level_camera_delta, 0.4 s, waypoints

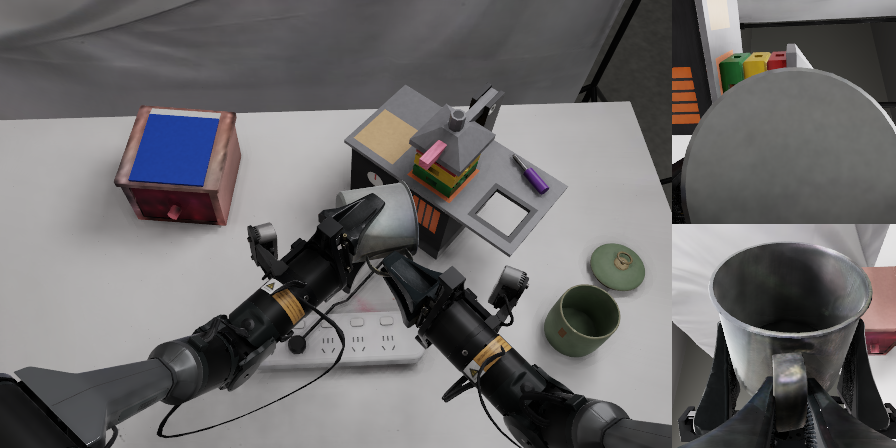R 67 625 312, -65 -1 76, -4 100 -2, 15. L 36 624 366, 70 3 72, 4 -100 0, 86. Camera 847, 0 86 51, 100 0 0

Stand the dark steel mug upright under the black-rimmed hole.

R500499499500500502485 L500500499501500500514
